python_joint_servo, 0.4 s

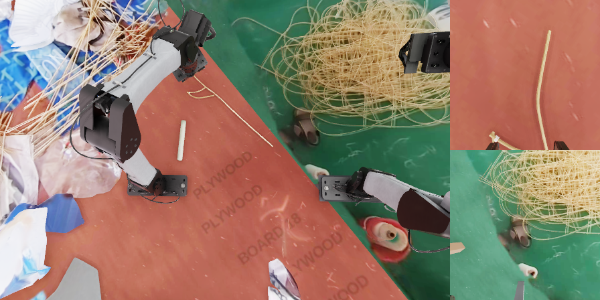R joints -13 76 98 -84 -7 -12, 272 -352 318, 49 1 -87, 1 -100 0, 92. L joints -24 107 80 -54 -18 -56, 368 204 86, 26 22 -94, 56 -83 -5, 35. Camera -5 -6 844, 15 11 -98, 2 -99 -11
right.servo_j([-0.227, 1.322, 1.715, -1.461, -0.125, -0.211])
right.gripper.move(0.092)
left.servo_j([-0.418, 1.875, 1.395, -0.941, -0.314, -0.979])
left.gripper.move(0.035)

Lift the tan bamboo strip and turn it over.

left.servo_j([-0.442, 1.973, 1.464, -0.928, -0.347, -1.133])
left.gripper.move(0.034)
